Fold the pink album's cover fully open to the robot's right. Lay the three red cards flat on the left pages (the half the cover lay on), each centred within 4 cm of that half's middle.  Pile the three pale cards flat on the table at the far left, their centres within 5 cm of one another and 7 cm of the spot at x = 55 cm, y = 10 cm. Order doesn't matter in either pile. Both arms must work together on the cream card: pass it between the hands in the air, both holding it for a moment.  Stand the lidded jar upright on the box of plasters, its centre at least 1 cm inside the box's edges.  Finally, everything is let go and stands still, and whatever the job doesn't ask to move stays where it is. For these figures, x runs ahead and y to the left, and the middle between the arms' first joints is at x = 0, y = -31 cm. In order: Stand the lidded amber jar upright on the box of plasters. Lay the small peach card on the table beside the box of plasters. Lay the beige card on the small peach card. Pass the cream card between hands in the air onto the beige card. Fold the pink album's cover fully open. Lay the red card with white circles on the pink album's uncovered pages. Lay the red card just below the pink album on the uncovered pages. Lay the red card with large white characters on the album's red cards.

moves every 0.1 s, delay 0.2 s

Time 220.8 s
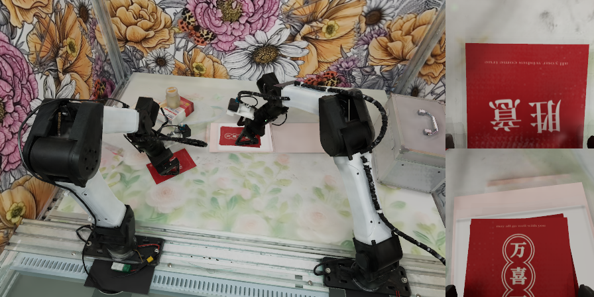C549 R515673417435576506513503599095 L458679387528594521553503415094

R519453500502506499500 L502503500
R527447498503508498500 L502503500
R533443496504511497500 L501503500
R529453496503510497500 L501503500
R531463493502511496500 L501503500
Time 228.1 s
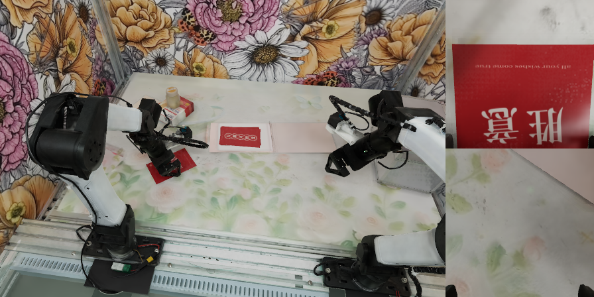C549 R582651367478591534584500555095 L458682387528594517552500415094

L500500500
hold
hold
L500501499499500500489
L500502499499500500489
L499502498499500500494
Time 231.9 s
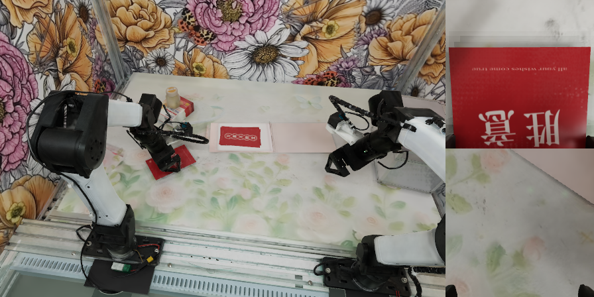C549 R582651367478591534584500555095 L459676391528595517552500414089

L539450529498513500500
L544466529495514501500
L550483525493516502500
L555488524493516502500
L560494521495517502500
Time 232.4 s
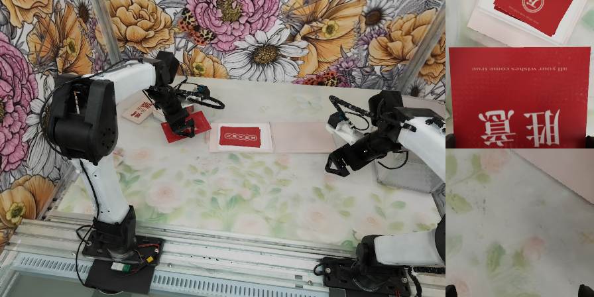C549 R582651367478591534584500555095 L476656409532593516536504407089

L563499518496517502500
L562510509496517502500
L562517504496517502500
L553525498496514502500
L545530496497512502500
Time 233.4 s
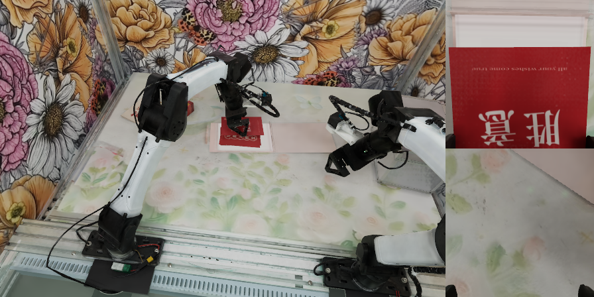C549 R582651367478591534584500555095 L517670417532595499501499400089

L500504503
L500500503
hold
hold
L498499500
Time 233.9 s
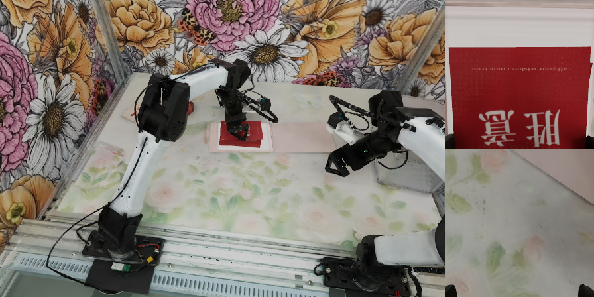C549 R582651367478591534584500554095 L517673418532595500501500400089

L498499499
L498499499
L497500499
L498499499
L498499499
L498498500
L498498500
L498498500
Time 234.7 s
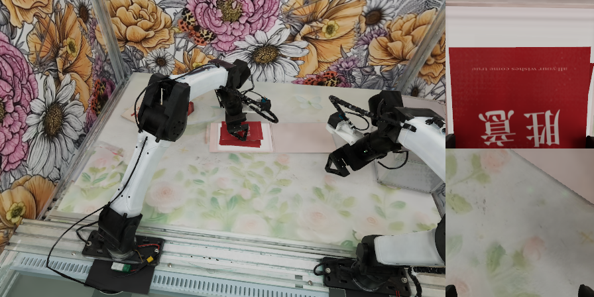C549 R582651367478591534584500554095 L517674418532595500501500400089

L498498500
L498498500
L498498500
L498498500
L498498500
L498498500
L498498500
L498498500
L499498500
L499497499
L500497500
L500497500
L501495501
L501495501
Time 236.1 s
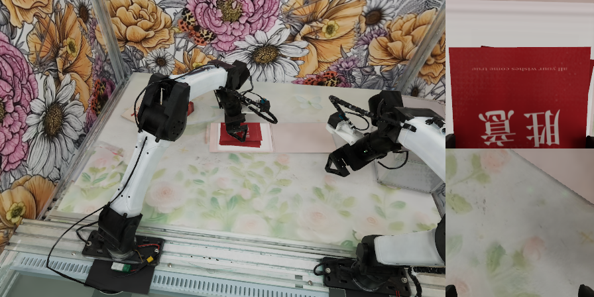C549 R582651367478591534584500554095 L516675418532595499501499400089

L501499501
L501503501
L501507501
L501508501
L502504502502501499514
L502500503502500499506
L503488504502500499505
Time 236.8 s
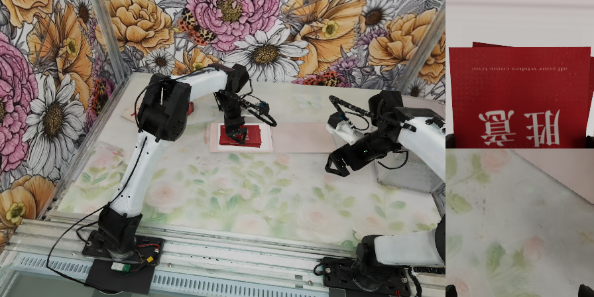C549 R582651367478591534584500554095 L516678417531595498501498400090

L503479504
L498462504501499499500
L494449504501497499500
L475444497500492499500
L458441491499487499500
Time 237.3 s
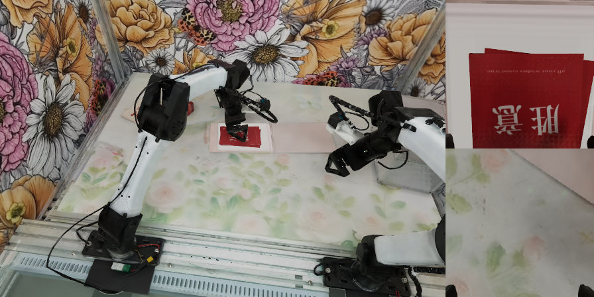C549 R582651367478591534584500554095 L516671419533594501501500400094

L452445485499485499500
L455450485501485498500
L462461485501486498500
L475476488500489499500
L475482488501489499500
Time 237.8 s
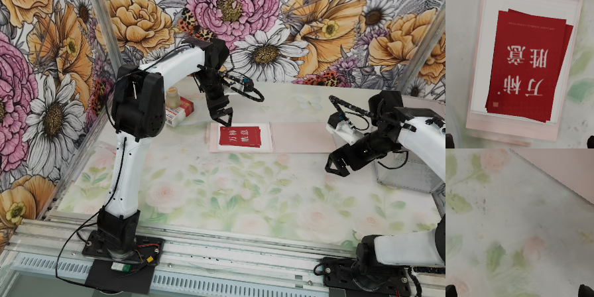C549 R582651367478591534584500554095 L499653415533594506517500401094

L471485484501488499500
L464482480502486499500
L472478489504488498500
L474479490506487498500
L473487486505487498500
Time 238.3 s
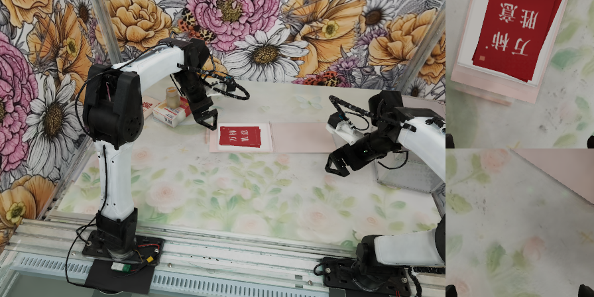C549 R582651367478591534584500554095 L487649407533594508531497405094

L467493479503486499500
L473490486504488499500
L475491487505488499500
L475497483505487499500
L470502476503485499500
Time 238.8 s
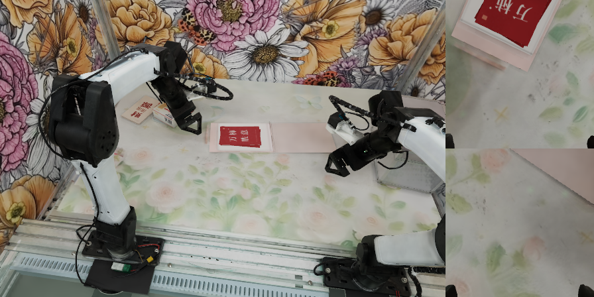C549 R582651367478591534584500554095 L476647399533593514544498410094

L478498485504488499500
L481498488505489499500
L483502489505489499500
L481506485503489500500
L486501491504491500500
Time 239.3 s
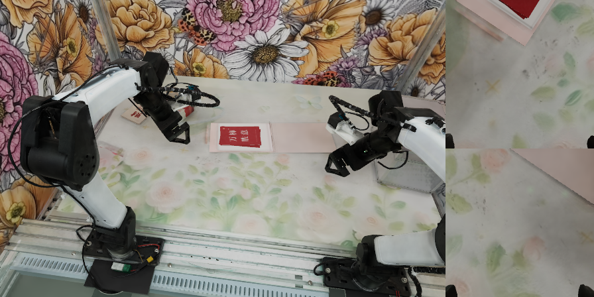C549 R582651367478591534584500554095 L467650389533593519556497417094

L489499496505493500500
L490501497504493501500
L489502496503493501500
L491501497503494501500
L491500498504494501500
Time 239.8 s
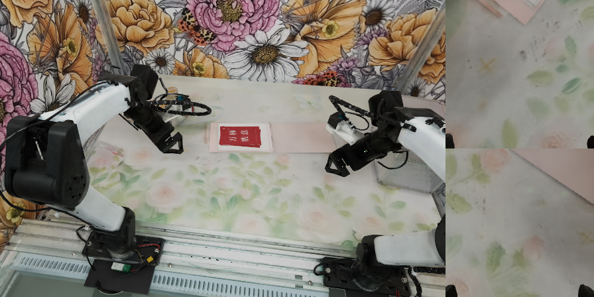C549 R582651367478591534584500554095 L462653383532592521562497422094

L492500499504495501500
L492500499504495501500
L493500499503495501500
L493500500503495501500
L495498502503496501500
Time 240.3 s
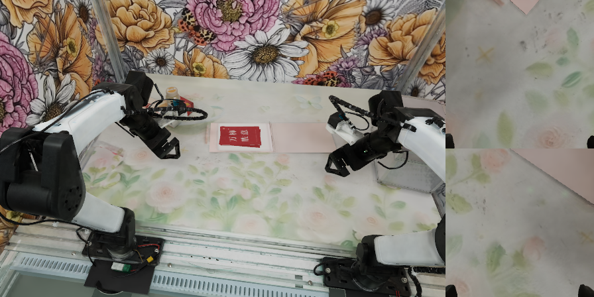C549 R582651367478591534584500554095 L460654380532592523565497424094

L496497504503497502500
L497497505503497502500
L497497505503497502500
L497497504503498502500
L497497504503498502500
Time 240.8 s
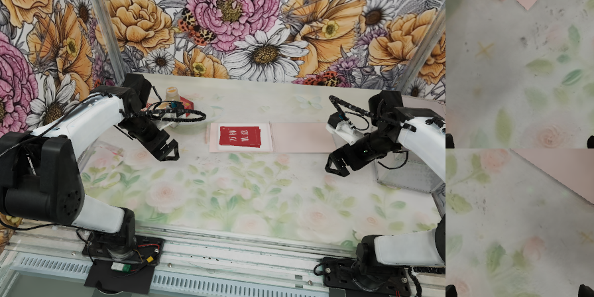C549 R582651367478591534584500554095 L460655380532592524566497425094

L497497504503498502500
L497497504503498502500
L497497504503498502500
L497497504503498502500
L497497503502498502500
L498499502
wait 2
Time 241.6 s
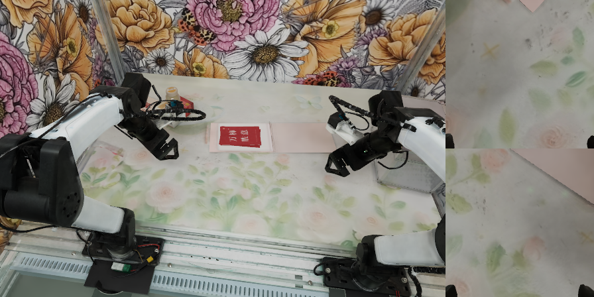C549 R582651367478591534584500554095 L459654381530592526568499426094

hold
hold
hold
hold
hold
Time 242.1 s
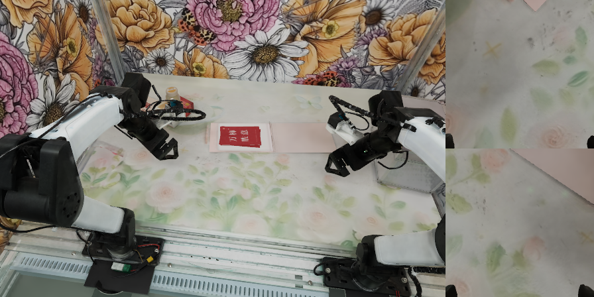C549 R582651367478591534584500554095 L459654381529592527568499427094

hold
hold
hold
hold
hold
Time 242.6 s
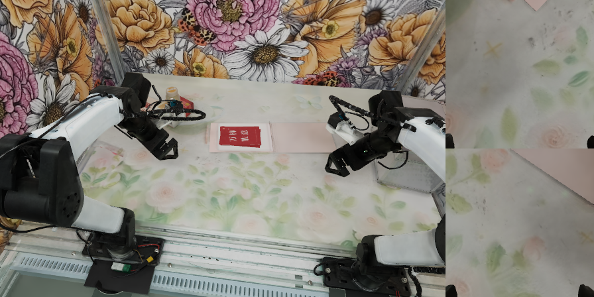C549 R582651367478591534584500554095 L459654381529592527568499427094

hold
hold
hold
hold
hold
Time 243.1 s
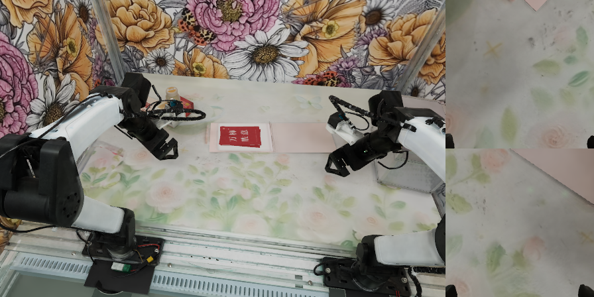C549 R582651367478591534584500554095 L459654381529592527568499427094

done
